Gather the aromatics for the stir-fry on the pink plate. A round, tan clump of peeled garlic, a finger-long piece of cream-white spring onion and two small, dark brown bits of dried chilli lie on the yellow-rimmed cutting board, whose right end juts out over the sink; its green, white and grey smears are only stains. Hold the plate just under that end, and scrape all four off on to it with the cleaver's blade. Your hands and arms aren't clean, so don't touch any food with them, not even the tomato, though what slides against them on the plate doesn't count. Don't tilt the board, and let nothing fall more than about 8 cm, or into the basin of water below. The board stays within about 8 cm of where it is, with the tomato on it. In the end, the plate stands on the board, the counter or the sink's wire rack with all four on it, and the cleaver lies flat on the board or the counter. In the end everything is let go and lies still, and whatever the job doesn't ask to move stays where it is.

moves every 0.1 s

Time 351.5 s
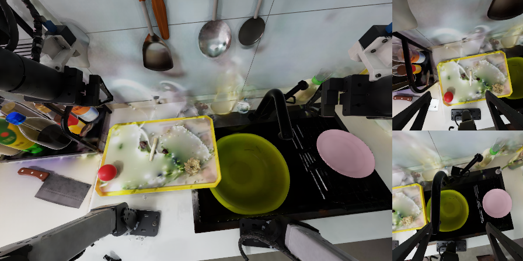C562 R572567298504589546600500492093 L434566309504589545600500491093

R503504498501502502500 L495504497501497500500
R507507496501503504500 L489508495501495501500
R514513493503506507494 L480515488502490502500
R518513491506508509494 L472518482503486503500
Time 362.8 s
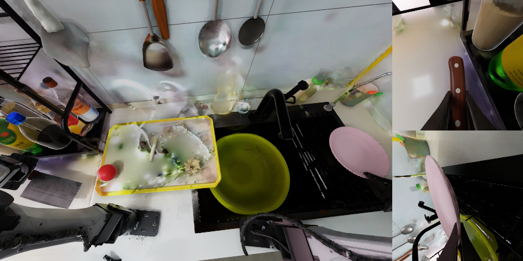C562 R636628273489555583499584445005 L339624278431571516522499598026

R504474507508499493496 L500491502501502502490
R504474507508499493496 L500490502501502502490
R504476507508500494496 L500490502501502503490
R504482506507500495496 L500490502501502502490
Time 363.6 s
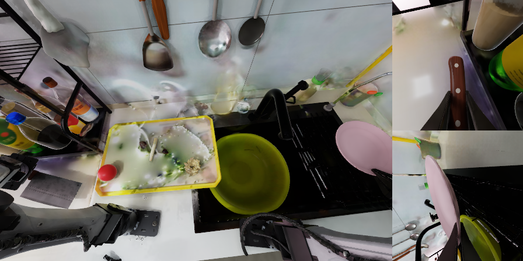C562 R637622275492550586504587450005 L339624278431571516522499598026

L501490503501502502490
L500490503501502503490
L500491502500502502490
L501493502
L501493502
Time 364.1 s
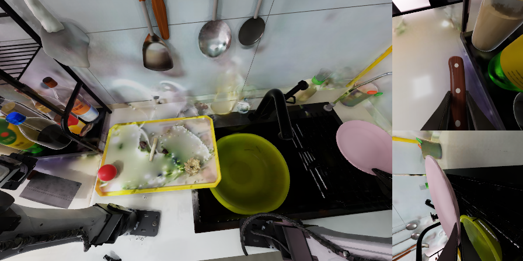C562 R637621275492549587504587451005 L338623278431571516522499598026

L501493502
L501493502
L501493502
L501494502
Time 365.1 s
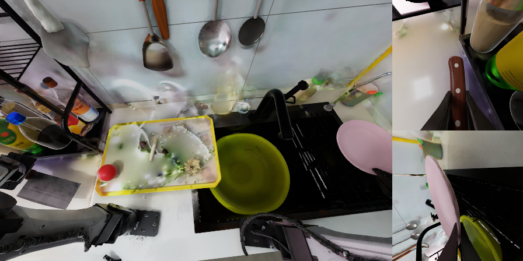C562 R637621275492549587505587452005 L339622278430570517523500597026

L503534497500498497490
L505544496499498495490
L507550494498497493490
L510548494498497492490
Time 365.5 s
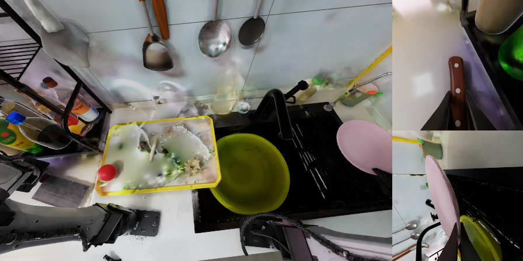C562 R637621275492549587505587452005 L342634277435574515523501597026

L510540494499498493490
L508530495500498495490
L512531494499498493514
L514532493498498491506
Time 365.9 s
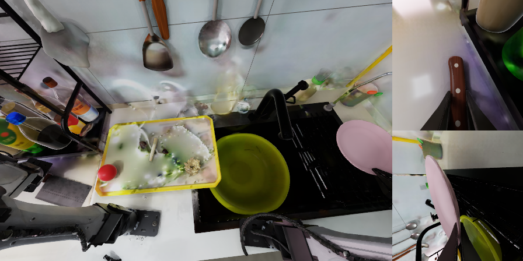C562 R637621275492549587505587452005 L341635278432572516523500597026

L518534492497499489518
L518531493498499490509
L514523495499500493507
L510517496499500495500
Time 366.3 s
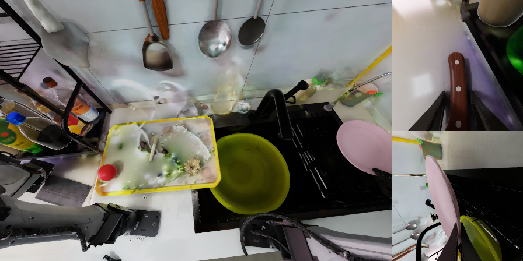C562 R637621275492549587505587452005 L341637277433572516523500597044

L504510498499500497500
L498502500500500499500
L498502500
L498503500
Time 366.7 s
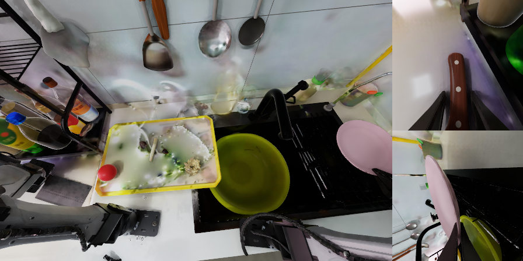C562 R637621275492549587505587452005 L341637277433572516523500597044

L498503500
L499503500
L499504500
L499504499
L499504499
L499504499
L499504499
L499504499
L500504499
L500505500
L502506500
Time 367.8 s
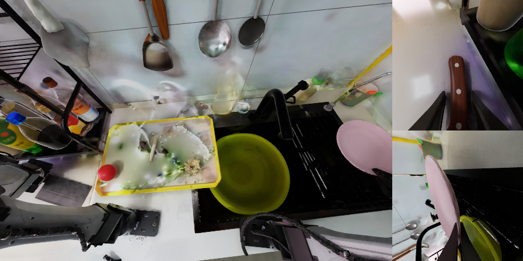C562 R637621275492549587505587452005 L340636277432572516523500597044

L502506499
L502506499
L502506499
L503507499
L503507499
L503507499
L503507499
L503507499
L503507499
L503506499
L502506499
L502505499
L502504499
L501503500
L501503500
R500499500 L503504499
R501498500 L506505499
R501498500 L508505498
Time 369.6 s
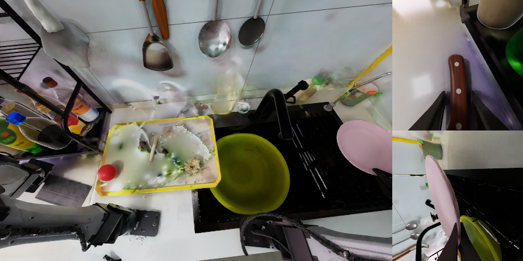C562 R637621275492549587505587452005 L341636277433572516523500597044

L510505498500501499500
L510505498500501499477
L509504499500501499477
L509504498499501499473
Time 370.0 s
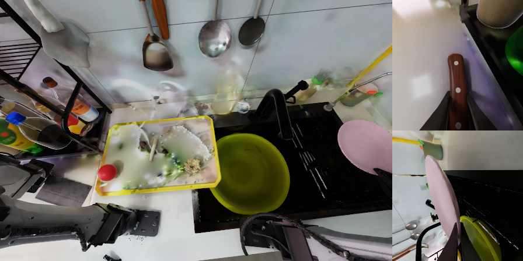C562 R638621275492549587505587452005 L341637277432572517524500597027

L509504498499501498480
L509504498499500498480
L509504498499500498480
L509505498
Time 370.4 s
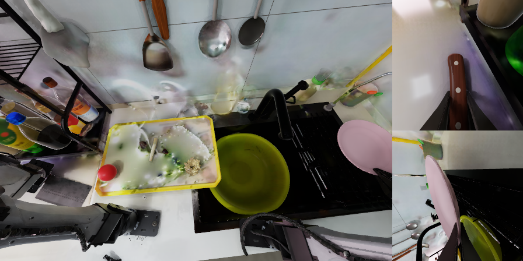C562 R637621275492549587505587452005 L341637277432572517524500597027

L508502497499501499490
L507500498
R493501500499497500496 L502486500500500502490
R487503499499495500496 L497472502501500504490
R487503499499495500496 L496471502501500504490
R477506499498490501496 L494457504504499506490
